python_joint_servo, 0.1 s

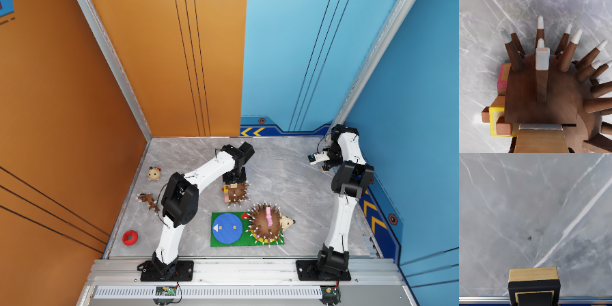R joints -17 145 140 -83 5 -107, 466 -459 72, 0 -8 -100, 100 -1 0, 20. L joints -40 120 106 -69 -7 -43, 347 41 118, 18 0 -98, 6 -100 1, 31. Camera -124 56 884, 65 0 -76, 0 -100 -1
right.servo_j([-0.297, 2.534, 2.437, -1.449, 0.079, -1.862])
right.gripper.move(0.020)
left.servo_j([-0.695, 2.094, 1.853, -1.196, -0.117, -0.750])
left.gripper.move(0.031)

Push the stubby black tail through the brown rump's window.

right.servo_j([-0.278, 2.473, 2.333, -1.474, -0.081, -1.852])
right.gripper.move(0.000)
left.gripper.move(0.000)
